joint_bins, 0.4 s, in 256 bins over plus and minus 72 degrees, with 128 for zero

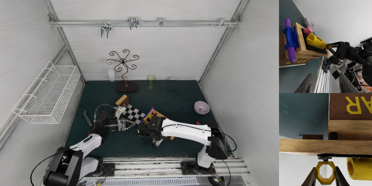R joints 70 99 83 -93 43 -66, 190 -112 179, 55 -46 -69, 62 78 -3, 32. L joints -14 68 19 40 68 -48, 211 89 193, 12 -99 -6, -54 -12 83, 45. Camera -135 66 887, 64 -2 -76, -2 -100 1

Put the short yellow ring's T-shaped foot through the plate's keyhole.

128 128 128 128 128 128 0 128 128 128 128 128 128 122
